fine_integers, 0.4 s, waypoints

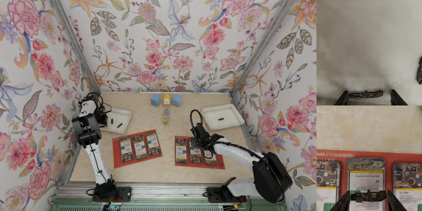R 276 -183 62, 45 -3 -89, -1 -100 3, 46. L 424 464 16, -2 -2 -100, 3 -100 1, 58. Camera -113 67 913, 63 -1 -78, 0 -100 1
27642,-18330,6188,30290,-66,7207,4592,42353,46369,1585,31261,493,-379,5758

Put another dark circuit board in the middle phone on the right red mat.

28312,-17730,7094,30354,-80,7857,3956,41756,46968,1395,31356,522,-375,5691
